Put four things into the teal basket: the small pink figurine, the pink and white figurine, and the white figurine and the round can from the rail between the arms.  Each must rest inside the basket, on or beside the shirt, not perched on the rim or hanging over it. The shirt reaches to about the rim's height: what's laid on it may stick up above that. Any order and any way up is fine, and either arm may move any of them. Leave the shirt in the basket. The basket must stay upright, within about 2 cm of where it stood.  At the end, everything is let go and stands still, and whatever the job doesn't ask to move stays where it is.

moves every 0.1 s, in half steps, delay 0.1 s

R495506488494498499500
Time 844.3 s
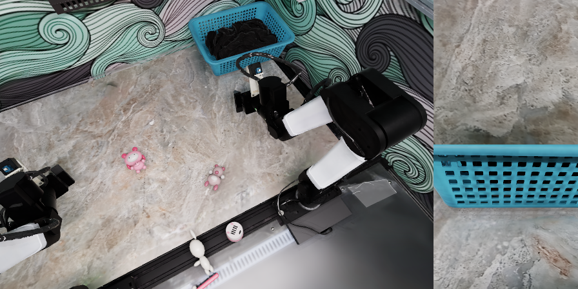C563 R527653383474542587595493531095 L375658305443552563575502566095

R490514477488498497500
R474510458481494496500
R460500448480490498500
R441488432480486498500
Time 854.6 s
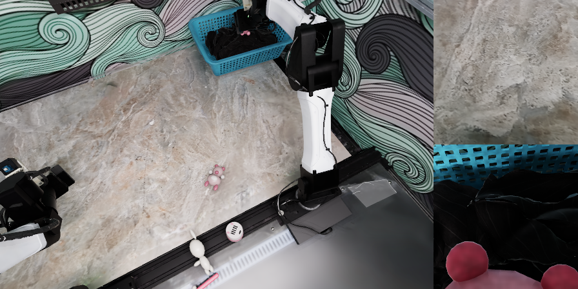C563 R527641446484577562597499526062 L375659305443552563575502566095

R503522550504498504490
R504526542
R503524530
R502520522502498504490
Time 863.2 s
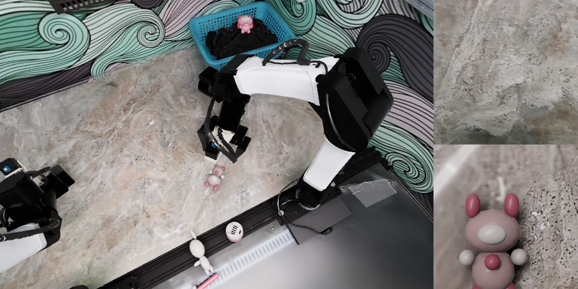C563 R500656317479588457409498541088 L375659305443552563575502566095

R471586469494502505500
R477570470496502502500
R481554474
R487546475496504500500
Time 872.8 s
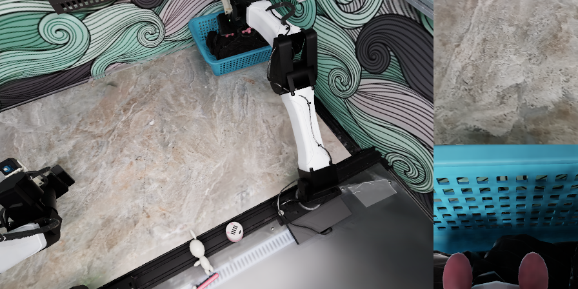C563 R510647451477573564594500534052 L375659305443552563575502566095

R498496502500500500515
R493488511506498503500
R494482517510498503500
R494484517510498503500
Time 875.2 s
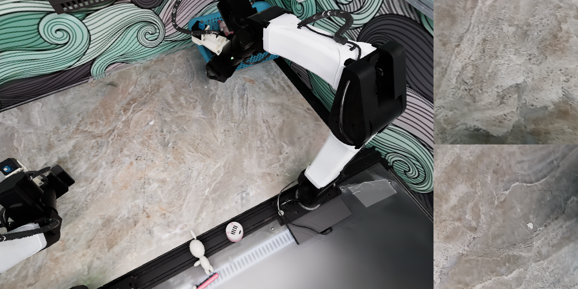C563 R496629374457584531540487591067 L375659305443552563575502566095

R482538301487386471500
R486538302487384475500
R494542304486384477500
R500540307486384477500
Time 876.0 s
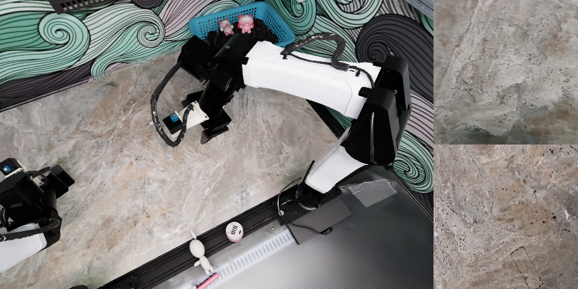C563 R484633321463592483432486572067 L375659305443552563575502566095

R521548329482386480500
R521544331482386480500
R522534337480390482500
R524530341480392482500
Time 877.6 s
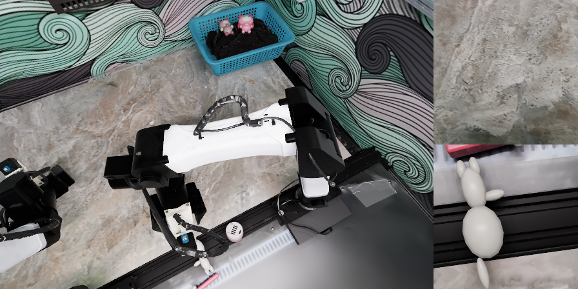C563 R481643269511590457406496467067 L375659305443552563575502566095

R524502498499500488500
R516500498499500492500
R512502501
R506504501
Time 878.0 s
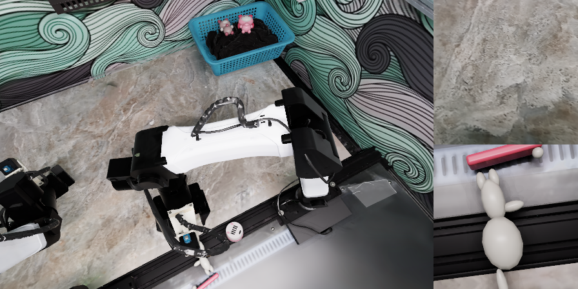C563 R483643268515589456406500467067 L375659305443552563575502566095

R504504502
hold
hold
hold
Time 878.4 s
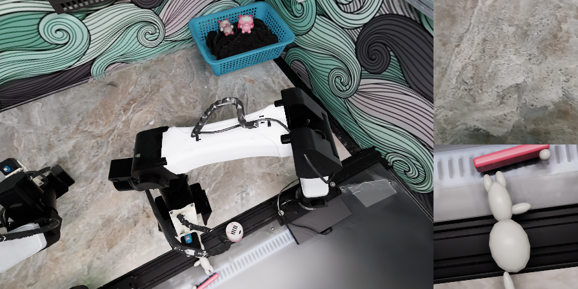C563 R484644268516588456406501467067 L375659305443552563575502566095

hold
hold
R487514495498500504513
R479530490495500509513
R476560482491500509507
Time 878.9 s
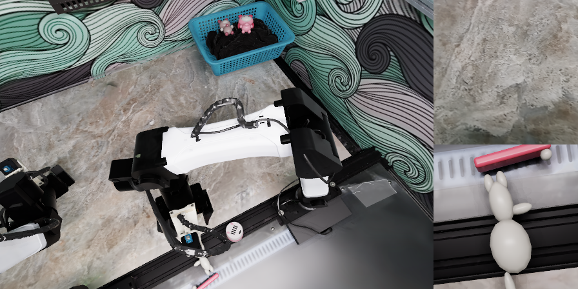C563 R484645268516588456406501467080 L375659305443552563575502566095

R473584475489500509500
R480600466491500507500
R484602459493502507500
R489582455495502507500
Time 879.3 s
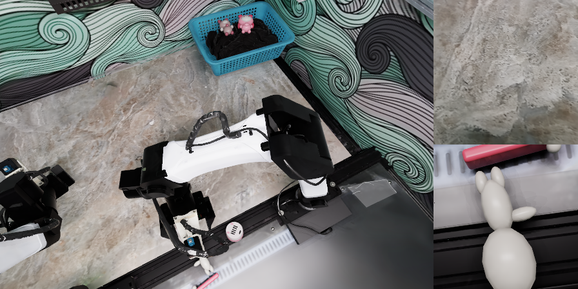C563 R485660265518586453406502467080 L375659305443552563575502566095

R490564459497502506500
R488546465497502506500
R491538471498502504500
R496530476
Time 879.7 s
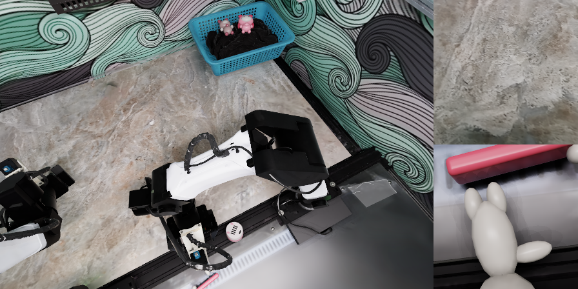C563 R487668260519586452406502466080 L375659305443552563575502566095

R500524482498502500500
R497514486
R493508491
R493506491
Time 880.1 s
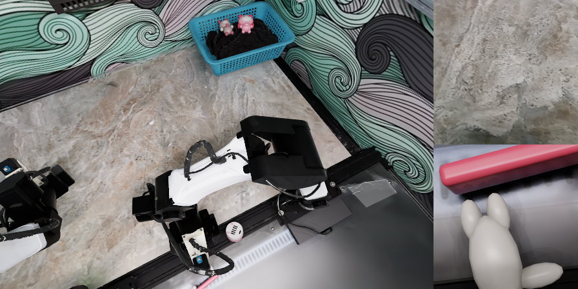C563 R488671259519586452406502466080 L375659305443552563575502566095

R493504491
R493504491
R495504490
R495504492
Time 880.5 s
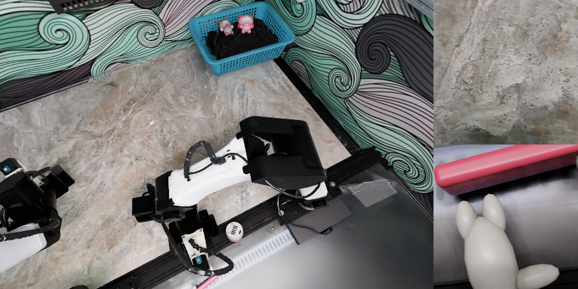C563 R487671258519586452406502466080 L375659305443552563575502566095

R496502496
hold
hold
hold
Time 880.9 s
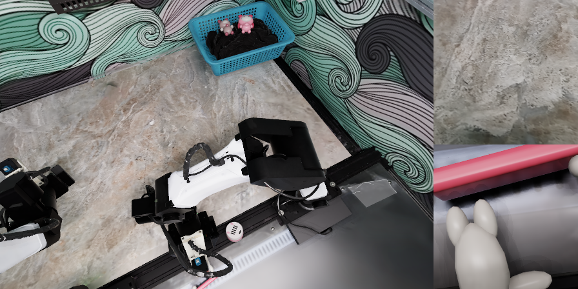C563 R487672258518585451406501467080 L375659305443552563575502566095

R500500500500500500492
R500500500500500500492
R500500500500500500484
R500500500500500500484
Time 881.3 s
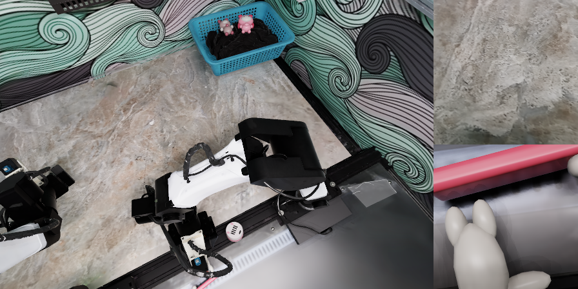C563 R487672258518585451406501467067 L375659305443552563575502566095

R500500500500500500484
R500500500500500500484
R500500500500500500484
R500500500500500500484
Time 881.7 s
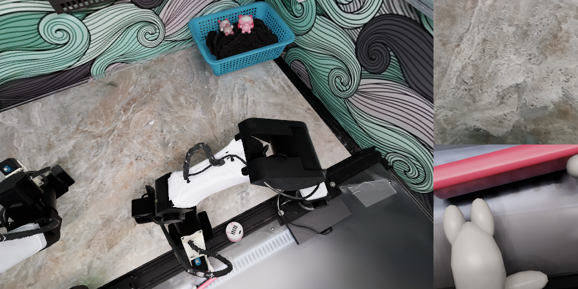C563 R487672258518585451406501467043 L375659305443552563575502566095

R500500500500500500484
R500500500500500500484
R500500502500500500492
R500500500500500500492
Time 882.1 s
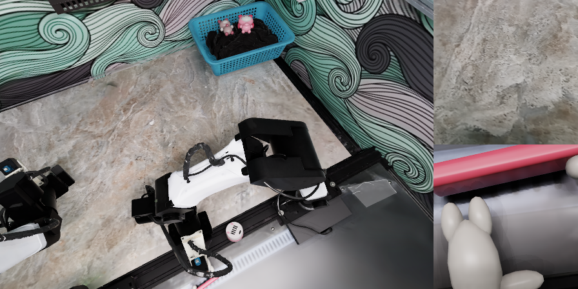C563 R487672258518585451406501467043 L375659305443552563575502566095

R500500500500500500492
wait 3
R504492504502500498490
R509484505
R509470509501500494490
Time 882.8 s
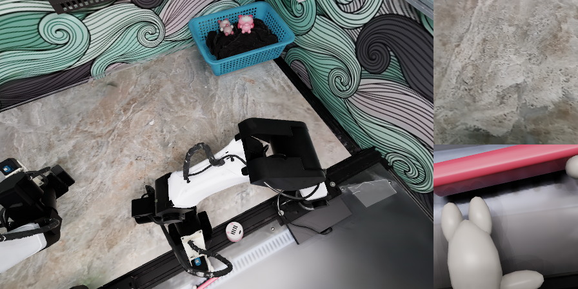C563 R487672258518585451406501467043 L375659305443552563575502566095

R511456511501500494490
R508434517503502494490
R504416522506504495490
R495392551510524499490
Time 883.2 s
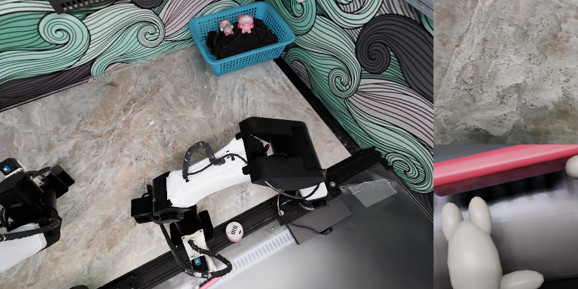C563 R488667258523585452406507468043 L375659305443552563575502566095

R492376577518540500490
R496392617526570497490
R500414643534590495490
R512440656533602489490
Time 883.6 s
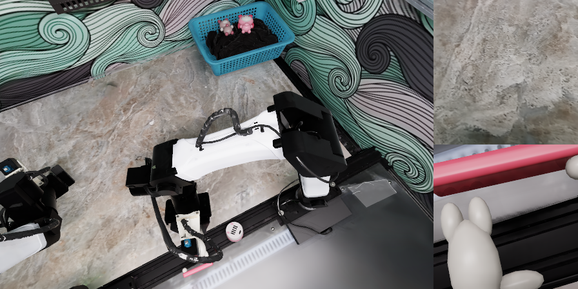C563 R485652273507588453400506497043 L375659305443552563575502566095

R524456656533608485490
R528462652530608483490
R525460648529610485490
R523458648529610487490
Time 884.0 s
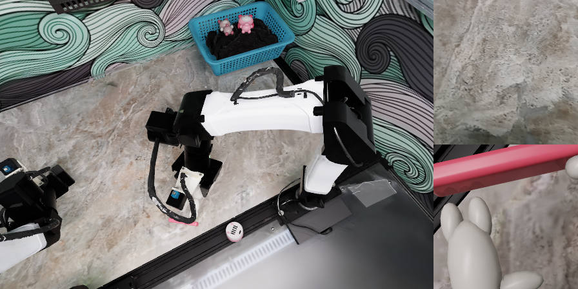C563 R487646296490593465414510551043 L375659305443552563575502566095

R525458650527612489490
R528458652527612491490
R526454654529612493490
R526448654532612497490
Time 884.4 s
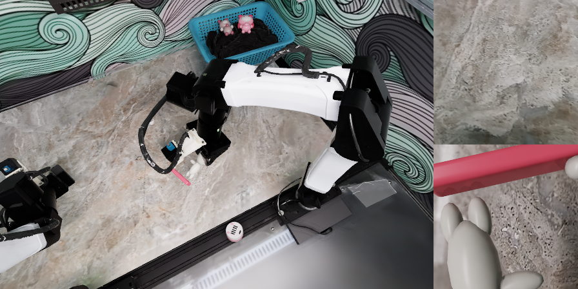C563 R492643318484597481456510589043 L375659305443552563575502566095

R526444656534614499490
R534444657534614501490
R539444661536614502490
R545446662537616504490
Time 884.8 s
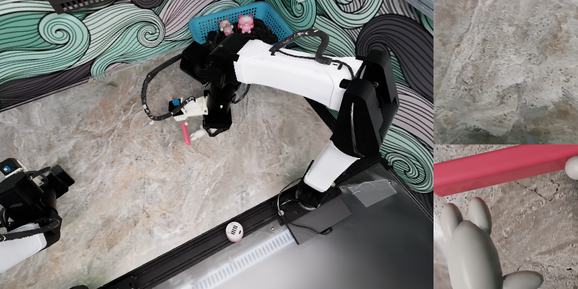C563 R498639340484599501511501599043 L375659305443552563575502566095

R551450662539616504490
R557456661539616504490
R563460662541616504490
R573460661545614505490
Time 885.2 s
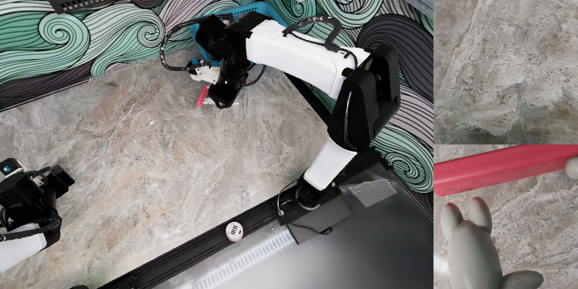C563 R507636360492598518562491578042 L375659305443552563575502566095

R579458661549614505490
R586458658551614505490
R591456662555614506490
R599454663559614506490
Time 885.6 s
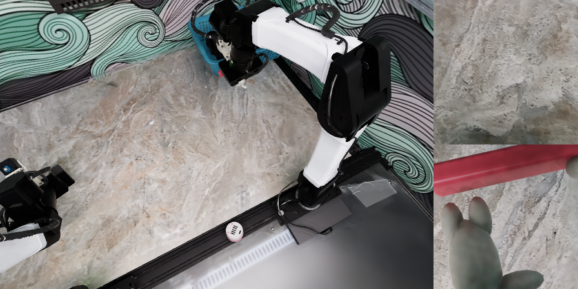C563 R520636379507595531593483533042 L375659305443552563575502566095

R603452664563614506490
R596454671567610503490
R587458678571606503490
R560472679568592501490
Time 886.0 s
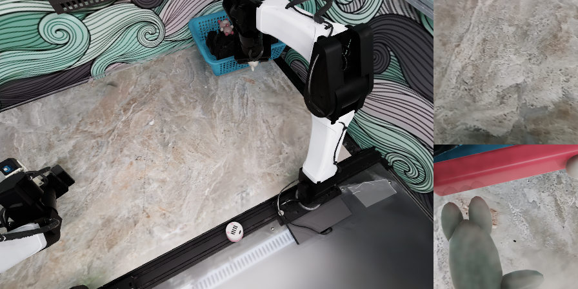C563 R533637401525588540596482478042 L375659305443552563575502566095

R542480673566580499490
R526480654560562498490
R520478635556550496490
R524474612548538495490
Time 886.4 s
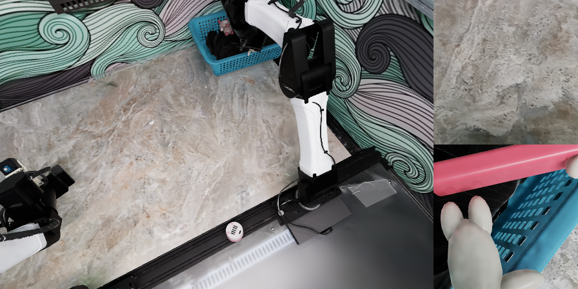C563 R535644423538581546585490447042 L375659305443552563575502566095

R528474598542530496490
R534478579534522495490
R537482565527518493490
R536478553525514491490
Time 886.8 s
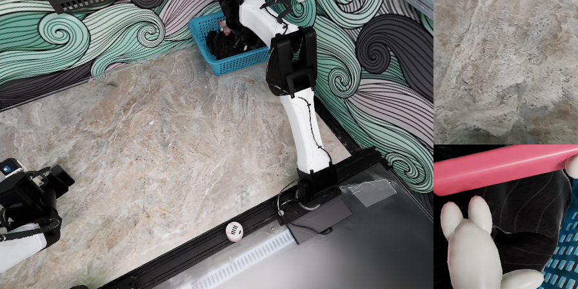C563 R536648433541577548580496440042 L375659305443552563575502566095

R533478547523512492490
R528478537519510492490
R526476534517508492490
R523476528517508492490
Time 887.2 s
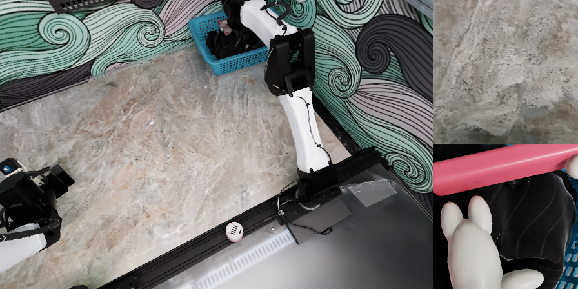C563 R537649436542576550578498438042 L375659305443552563575502566095

R523476524515508492490
R521476524515508490490
R521476524515508490490
R520476522515506492490
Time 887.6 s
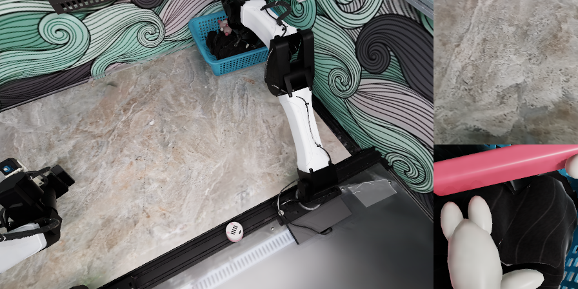C563 R538649437543574551578498437042 L375659305443552563575502566095

R516478514512506495490
R509480509508504495490
R502484504
R498488502
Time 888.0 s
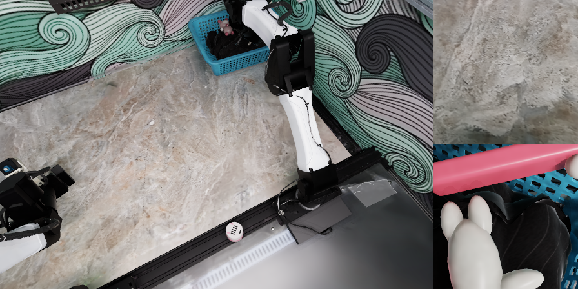C563 R540647440546571553576499435042 L375659305443552563575502566095

R496492498
R496494496
R498496496
R500496496
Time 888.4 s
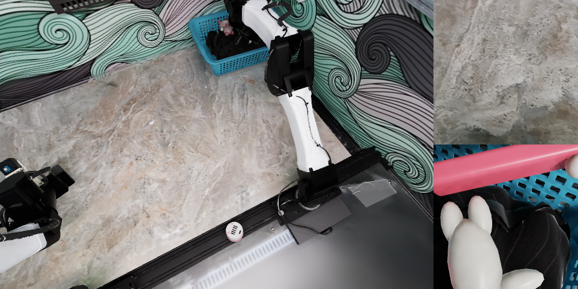C563 R541646440547571553576499435042 L375659305443552563575502566095

hold
hold
hold
hold
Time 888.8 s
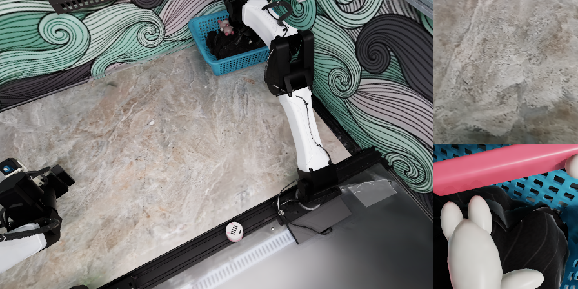C563 R541646440547571553576498435042 L375659305443552563575502566095

hold
R500498500500498502516
R500498500500498502516
R498498498500498502512
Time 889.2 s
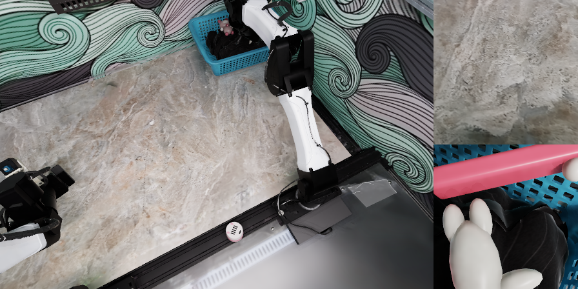C563 R541646439547571552576498435057 L375659305443552563575502566095

R496496500
R496492502
R496488502
R493482495
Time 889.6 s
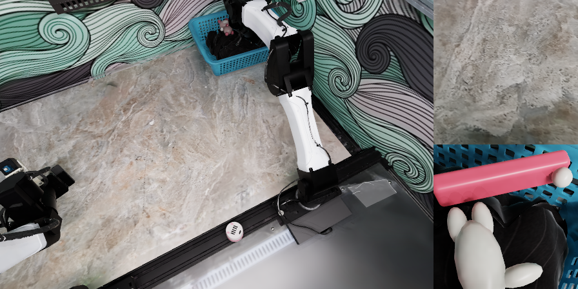C563 R541647439547571552576497435057 L375659305443552563575502566095

R491478487500500502500
R482468480500498502500
R475464474498496502500
R462456464494486503500
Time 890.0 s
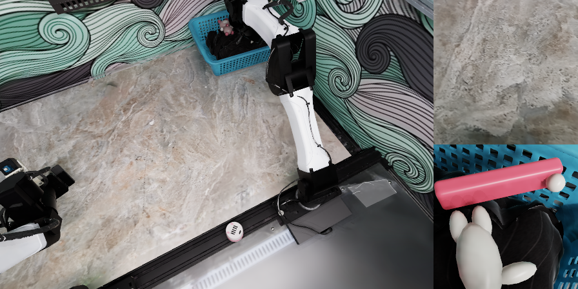C563 R540644438546571553577498436057 L375659305443552563575502566095

R455450454490478505500
R458456440482464506500
R461464432477452506500
R462474407473448511500
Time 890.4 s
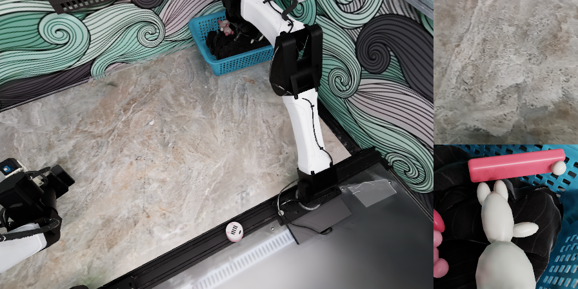C563 R535636429538575555584496447057 L375659305443552563575502566095

R459476394475448515500
R450486366478462520500
R443494351480478524500
R436506342482492524500
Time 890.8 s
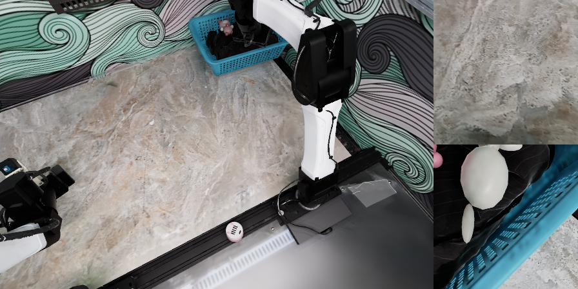C563 R531631408523583552594496465057 L375659305443552563575502566095

R437518338482504524500
R445526333480510520500
R452530330478512518500
R462530329478510516500
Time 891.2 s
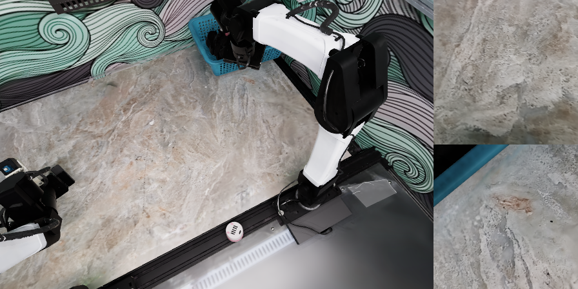C563 R520631382514587547595503467057 L375659305443552563575502566095

R470530326477508512500
R480532323477504508500
R486532323479502506500
R496536321478496502500
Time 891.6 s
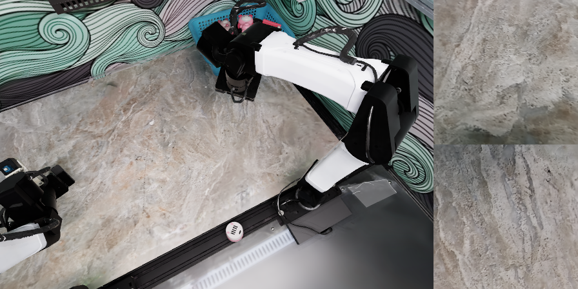C563 R515633355506590542595507471057 L375659305443552563575502566095

R502534323478494500500
R508536324478486496500
R512536326479480492500
R519538327481472490500
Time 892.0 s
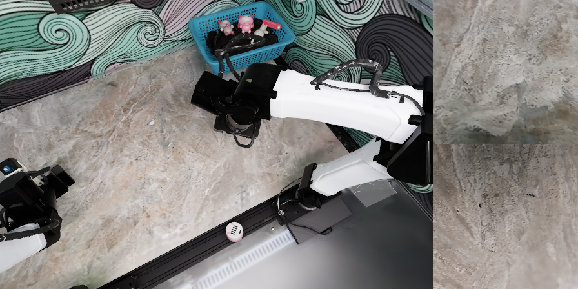C563 R512636327496593537598510485057 L375659305443552563575502566095

R521536331483466488500
R526536337484460486500
R526534341488456483500
R528536342492452481500
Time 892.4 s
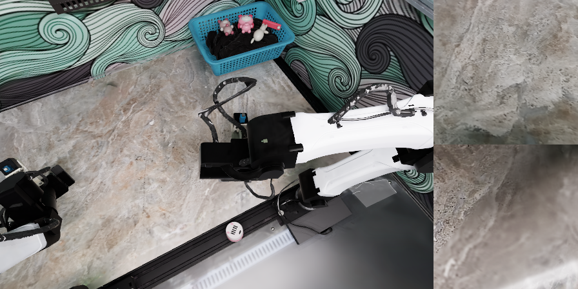C563 R511639298486595530598510514057 L375659305443552563575502566095

R528536344494450481500
R530538362500456478500
R528536379502462478500
R519526410504474483500
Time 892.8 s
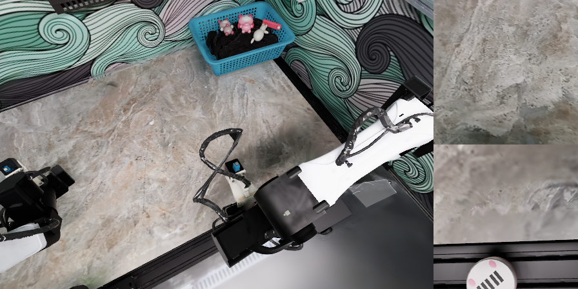C563 R514644274483596523589505545057 L375659305443552563575502566095

R511514431503482488500
R506506463503494490500
R506506483503500490500
R508506495505504489500
